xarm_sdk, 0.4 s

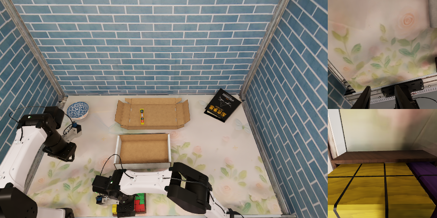R 91 78 21, -1 -1 -100, 100 7 -1, 81. L 229 320 170, 1 0 -100, -33 -95 0, 36. Camera -119 -62 895, 64 -1 -77, -1 -100 0
right.set_servo_cartesian([91.4, 77.7, 21.5, -179.3, 0.4, 93.8])
right.set_gripper_position(758)
left.set_servo_cartesian([229.2, 319.8, 170.3, -179.8, -0.3, -19.0])
left.set_gripper_position(333)

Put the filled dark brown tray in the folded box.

right.set_servo_cartesian([98.8, 79.5, 108.2, -179.7, -0.7, 91.4])
right.set_gripper_position(656)
left.set_servo_cartesian([229.3, 319.6, 170.5, -179.8, -0.2, -18.9])
